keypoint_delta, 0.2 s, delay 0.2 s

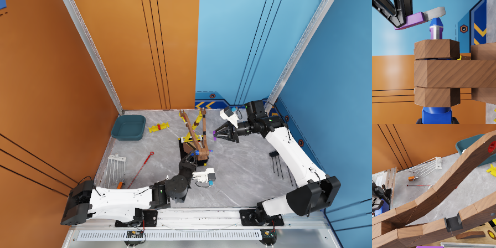R 128 553 408, -92 38 6, 17 26 95, 19. L 23 594 327, 34 2 94, -3 100 -1, 22. Camera 876, -1 76 64, 100 1 0

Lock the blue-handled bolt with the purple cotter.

R494469468495456476477437441 L500500500501478500499522500
